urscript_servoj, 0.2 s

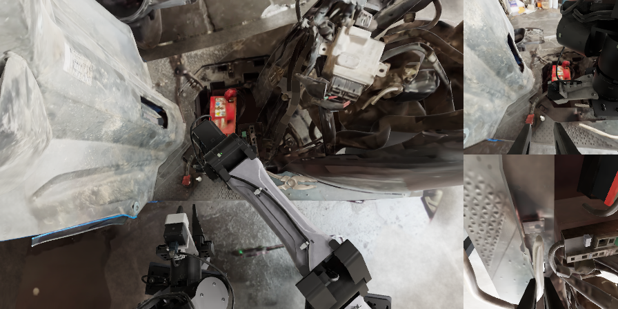R joints 47 130 115 -78 13 -47, 316 76 76, 10 -20 -98, 99 9 8, 9. L joints -51 22 30 -50 -55 -36, 199 193 204, 90 20 -38, 20 -98 -3, 25. Camera 236 71 785, 16 8 -98, 12 -99 -6
servoj([0.8157, 2.2737, 1.9996, -1.3652, 0.2216, -0.8288]) # right
rq_move(230) # right
servoj([-0.8955, 0.3896, 0.5255, -0.8665, -0.9653, -0.6225]) # left
rq_move(184) # left

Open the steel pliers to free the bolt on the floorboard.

servoj([0.8183, 2.3052, 1.9683, -1.4393, 0.2997, -0.8106]) # right
rq_move(255) # right
